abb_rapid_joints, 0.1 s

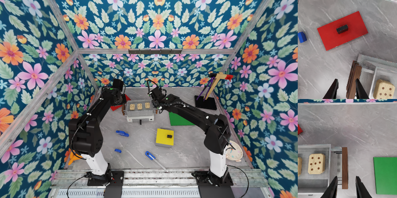R joints 44 116 105 -45 24 35, 421 -2 178, 62 4 -78, 4 -100 -2, 28. L joints -8 104 90 -49 -10 -22, 445 275 168, 45 13 -88, 28 -96 0, 30. Camera -44 63 804, 63 0 -77, 0 -100 0
T_ROB_R: MoveAbsJ [43.5,116.1,104.9,-45.4,23.7,34.7], vmax, fine, tool0;
T_ROB_R: g_MoveTo 28.5;
T_ROB_L: MoveAbsJ [-8.0,103.7,90.0,-49.5,-10.0,-21.7], vmax, fine, tool0;
T_ROB_L: g_MoveTo 29.7;

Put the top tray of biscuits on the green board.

T_ROB_R: MoveAbsJ [44.3,119.4,109.3,-50.6,22.4,35.8], vmax, fine, tool0;
T_ROB_R: g_MoveTo 27.8;
T_ROB_L: MoveAbsJ [-9.2,95.2,81.3,-43.4,-8.4,-16.1], vmax, fine, tool0;
T_ROB_L: g_MoveTo 28.7;
